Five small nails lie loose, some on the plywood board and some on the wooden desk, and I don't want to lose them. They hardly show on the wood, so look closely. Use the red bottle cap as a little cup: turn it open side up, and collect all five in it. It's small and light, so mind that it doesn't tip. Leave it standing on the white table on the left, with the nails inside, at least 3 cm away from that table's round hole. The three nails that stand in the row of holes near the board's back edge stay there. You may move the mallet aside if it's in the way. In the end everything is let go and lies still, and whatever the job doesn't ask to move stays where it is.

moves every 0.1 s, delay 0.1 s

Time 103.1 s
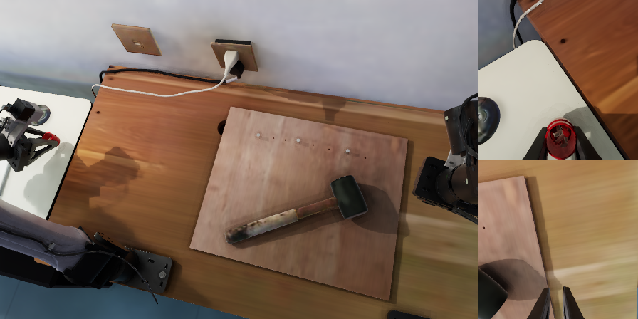C570 R574657285504598518592503461015 L374671325542578545571503429026

L506503499502498494500
L506506500502498494500
L506505500502498494500
L507508499501499493500
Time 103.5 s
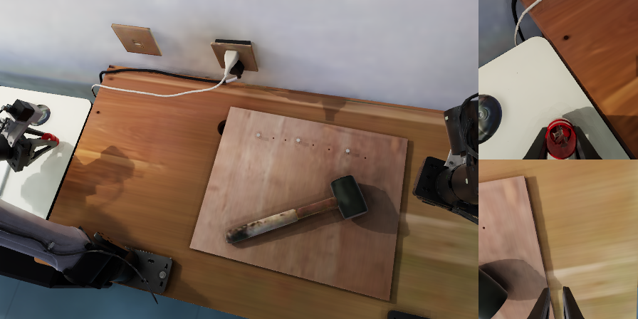C570 R574657285504598518592503461015 L373672325542579546571504429026

L509509498501498493500
L509507498501498493500
L509504498501498493500
L510504497501498493500
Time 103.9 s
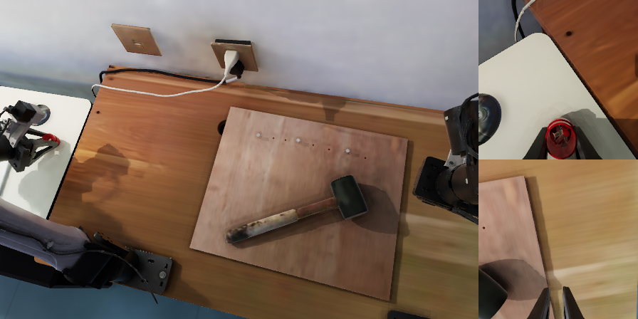C570 R574657285504598518592503461015 L372674325541579546571504429026

L511503496501498492500
L511503496501498492500
L512503496500498492500
L510503496500499493500
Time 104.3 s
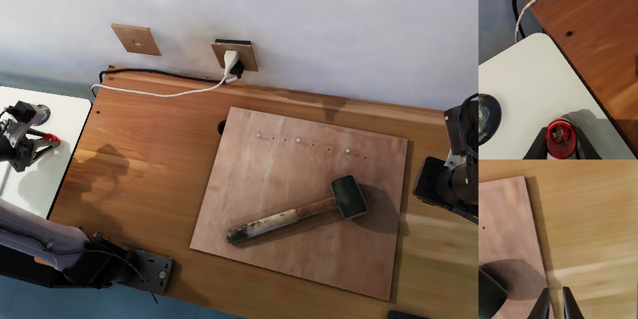C570 R574657285504598518592503461015 L373674325542578547571504430026

L508501498500499495500
L505500498500499496500
L505500498
L503500498
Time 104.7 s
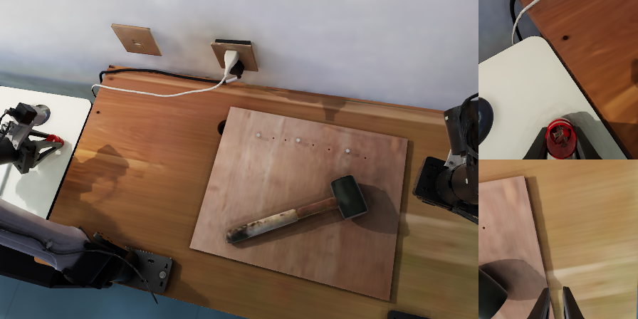C570 R574657285504598518592503461015 L374675325545576548572502430026

L502500498
L502500498
L502500498
hold
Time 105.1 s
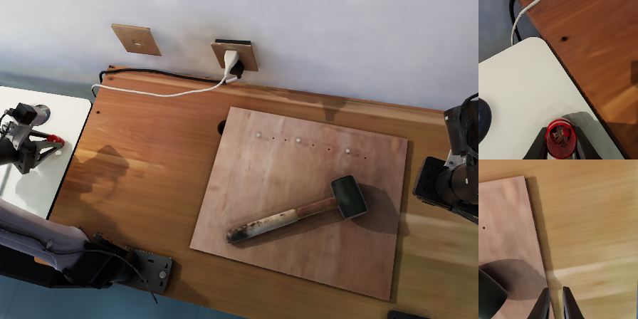C570 R574657285504598518592503461015 L375675325545575548572501430026

hold
hold
hold
hold
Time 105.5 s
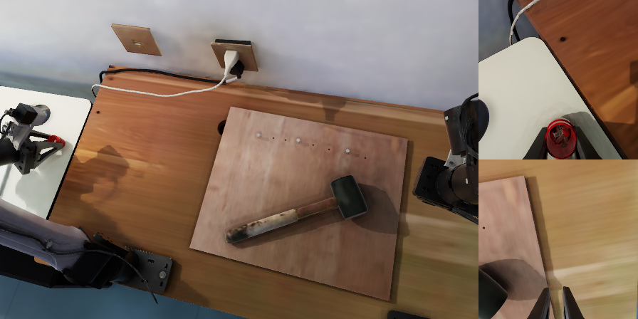C570 R574657285504598518592503461015 L375675325546575548572500430026

L499500500500500500533
L499500500500500500533
L499500500500500501518
hold
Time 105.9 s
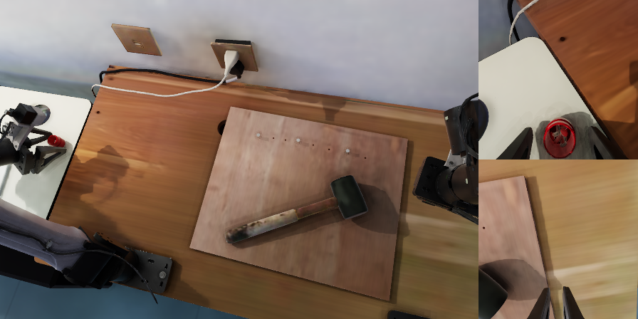C570 R574657285504598518592503461015 L375675324546575547572500430058

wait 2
L499487500502500504500
L499474501505500508500
L498456501508500513500
L495440503512500519500
L494450504510500516500
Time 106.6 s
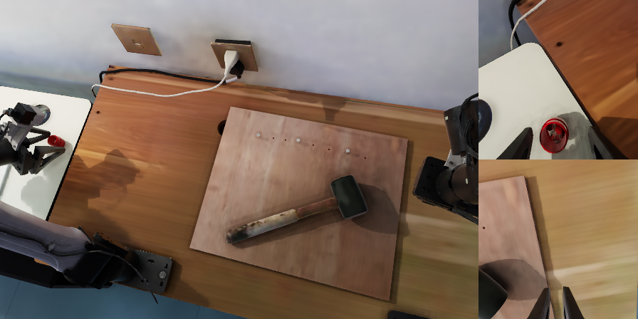C570 R574657285504598518592503461015 L376669324542576550572506431058

L497471502506500510500
L499490501502500504500
L500496500
L499495501
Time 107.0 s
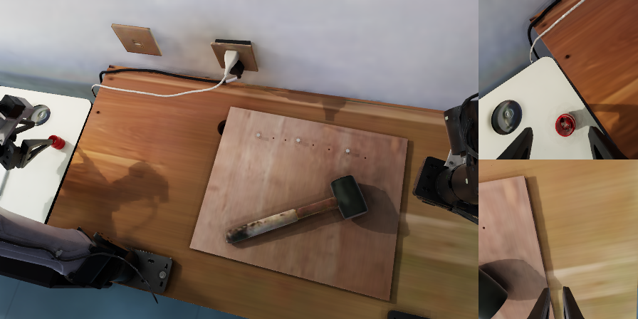C570 R574657285504598518592503461015 L375660324535576555571517431058

L498495501
L498495501
L498495501
L498495501
L498496501
L499498501
hold
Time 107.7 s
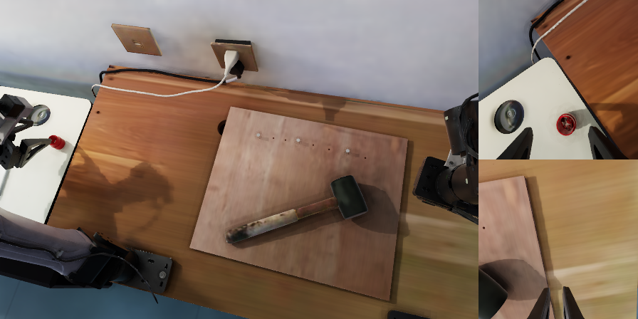C570 R574657285504598518592503461015 L375659325534576556570518431058

hold
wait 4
L498499501
hold
hold
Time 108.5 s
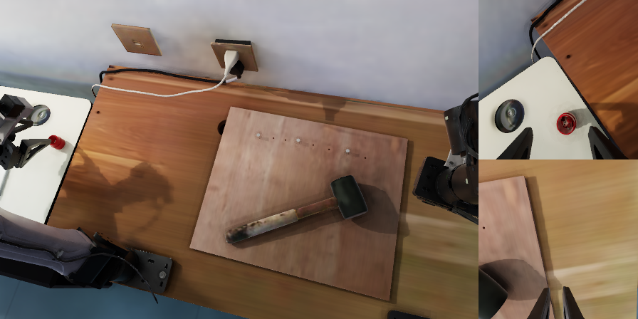C570 R574657285504598518592503461015 L375660324534576555570518431058

hold
hold
hold
hold
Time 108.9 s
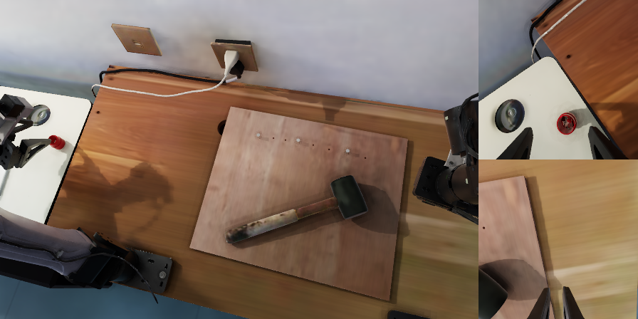C570 R574657285504598518592503461015 L375660324534576555570519431058

hold
hold
hold
hold
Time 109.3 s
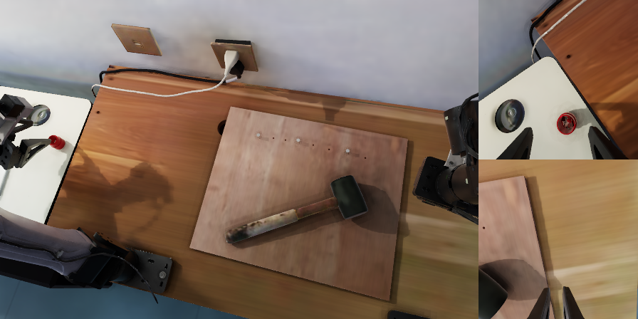C570 R574657285504598518592503461015 L375660324534576555570519431058

hold
hold
hold
hold
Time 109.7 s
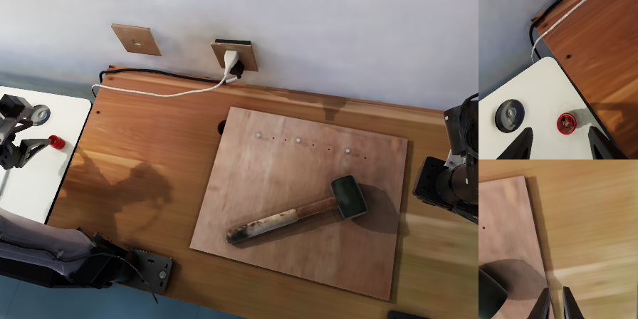C570 R574657285504598518592503461015 L375660324534576555570519431058

done
